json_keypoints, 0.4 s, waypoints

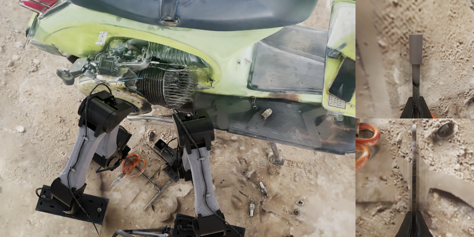R 233 -37 18, 20 48 -85, 88 -47 -6, 7. L 235 147 21, 33 0 -94, 82 -49 29, 9. Camera -155 -150 1559, 34 7 -94, 21 -98 0
{"right": {"points": [209.4, -94.4, 120.3, 221.2, -30.4, 18.6, 244.7, -43.0, 16.9]}, "left": {"points": [195.3, 147.2, 133.8, 246.8, 139.5, 24.7, 223.0, 153.7, 16.3]}}

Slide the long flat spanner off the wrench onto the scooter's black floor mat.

{"right": {"points": [221.8, -98.0, 125.2, 240.6, -39.4, 21.7, 258.2, -49.0, 21.4]}, "left": {"points": [195.2, 147.3, 134.1, 243.0, 141.8, 23.7, 226.6, 151.6, 17.9]}}
